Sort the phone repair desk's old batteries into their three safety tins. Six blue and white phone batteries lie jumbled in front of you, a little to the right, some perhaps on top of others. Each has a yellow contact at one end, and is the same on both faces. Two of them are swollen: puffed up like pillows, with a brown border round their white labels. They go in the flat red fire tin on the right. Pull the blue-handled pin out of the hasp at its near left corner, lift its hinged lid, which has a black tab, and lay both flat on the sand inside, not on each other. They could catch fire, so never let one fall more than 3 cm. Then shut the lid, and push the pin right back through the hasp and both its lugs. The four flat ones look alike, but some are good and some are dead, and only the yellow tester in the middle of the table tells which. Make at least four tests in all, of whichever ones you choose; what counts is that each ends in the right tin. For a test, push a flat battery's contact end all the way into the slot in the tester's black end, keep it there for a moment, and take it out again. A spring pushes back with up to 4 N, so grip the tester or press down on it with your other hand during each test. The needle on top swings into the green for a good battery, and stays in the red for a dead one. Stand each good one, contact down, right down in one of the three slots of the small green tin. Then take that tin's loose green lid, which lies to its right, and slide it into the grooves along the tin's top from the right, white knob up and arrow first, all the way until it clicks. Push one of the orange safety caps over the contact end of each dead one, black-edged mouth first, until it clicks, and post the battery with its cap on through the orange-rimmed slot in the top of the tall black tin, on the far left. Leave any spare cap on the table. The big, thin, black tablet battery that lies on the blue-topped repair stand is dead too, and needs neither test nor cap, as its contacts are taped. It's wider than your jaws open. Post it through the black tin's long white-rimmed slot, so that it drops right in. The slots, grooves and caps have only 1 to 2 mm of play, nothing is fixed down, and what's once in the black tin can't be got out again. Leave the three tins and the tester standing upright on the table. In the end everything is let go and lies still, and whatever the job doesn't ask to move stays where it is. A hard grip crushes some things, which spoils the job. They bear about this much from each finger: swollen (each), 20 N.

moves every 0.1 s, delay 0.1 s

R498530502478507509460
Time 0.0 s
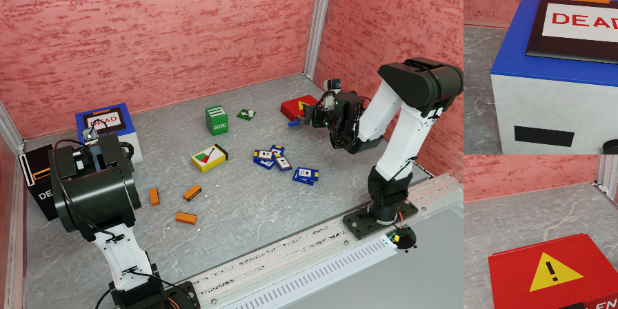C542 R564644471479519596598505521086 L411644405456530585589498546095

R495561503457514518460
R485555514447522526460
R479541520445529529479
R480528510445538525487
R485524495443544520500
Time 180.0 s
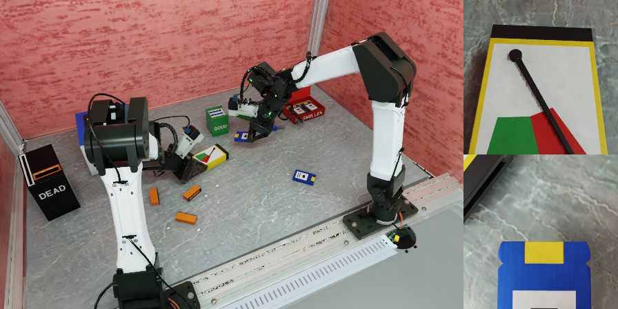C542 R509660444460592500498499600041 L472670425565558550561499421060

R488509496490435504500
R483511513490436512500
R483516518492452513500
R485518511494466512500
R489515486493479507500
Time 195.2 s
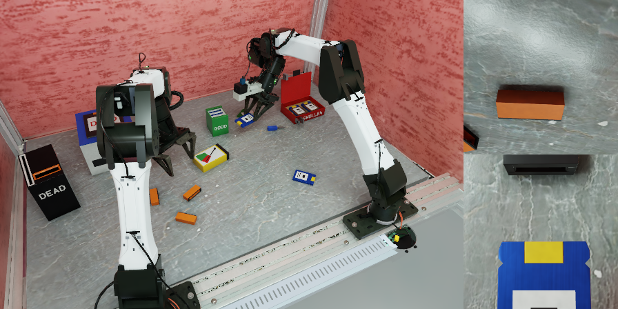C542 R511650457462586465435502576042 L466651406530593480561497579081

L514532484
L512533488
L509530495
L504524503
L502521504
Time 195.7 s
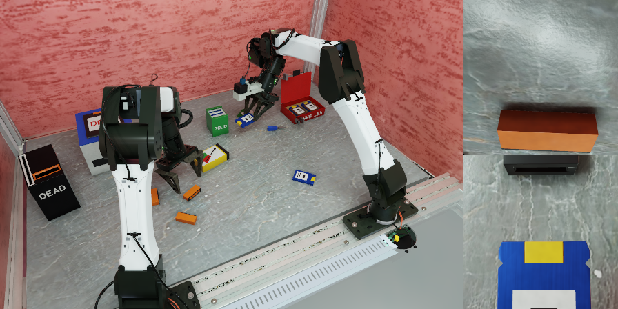C542 R511650457462586465435502576042 L470662400529593478563499578081

L501520502
L501521500
L501519499
L501517498
L501514497497499499500
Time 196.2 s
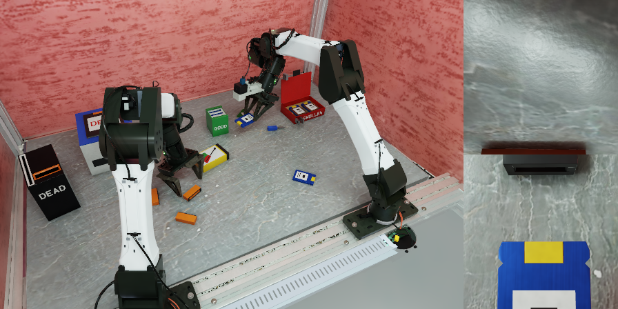C542 R511650457462586465435502576042 L470666402529594482562495578081

L501513495496499499500
L501513494495499499500
L501513493495499499500
L501513493495499499500
L501512493495499499500
L501508495496499499500
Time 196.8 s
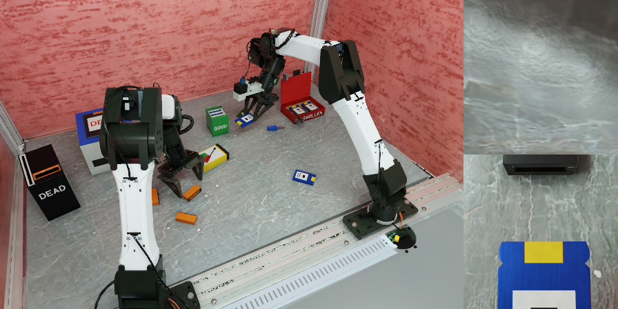C542 R511650457462586465435502576042 L470668401529594480562497578081

L501503498
hold
hold
hold
hold
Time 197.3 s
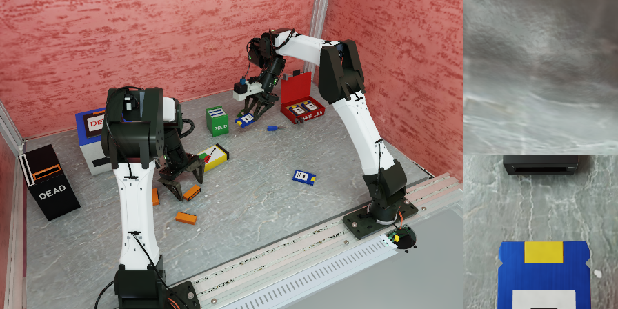C542 R511650457462586465435502576042 L470669400530593479562498579081

L500499500500500500491
L500499500500500500491
L500499500500500500482
L500499500500500500482
L500499500500500500482
L500499500500500500482
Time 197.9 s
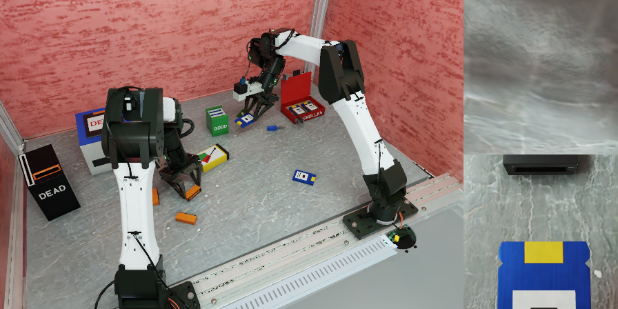C542 R511650457462586465435502576042 L470669400530593479562498579052

L500499500500500500482
L500500500500500500482
L500500500500500500491
L500500500500500500491
L500500501500500501491
